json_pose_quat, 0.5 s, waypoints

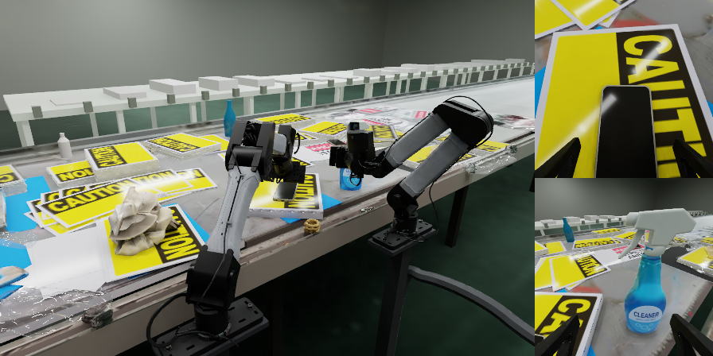R 285 -374 175, 79 -61 -10, -61 -79 -2, 91. L 402 -201 79, 49 -52 -70, -73 -68 -1, 90. Camera -490 542 534, 75 -56 -36, -60 -80 0
{"right": {"position": [0.285, -0.374, 0.175], "rotation": [0.212, 0.699, -0.245, 0.638], "gripper": 0.091}, "left": {"position": [0.402, -0.201, 0.079], "rotation": [0.151, 0.845, -0.370, 0.354], "gripper": 0.090}}

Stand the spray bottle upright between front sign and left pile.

{"right": {"rotation": [0.213, 0.699, -0.245, 0.637]}, "left": {"position": [0.408, -0.198, 0.057], "rotation": [0.145, 0.853, -0.358, 0.351], "gripper": 0.091}}
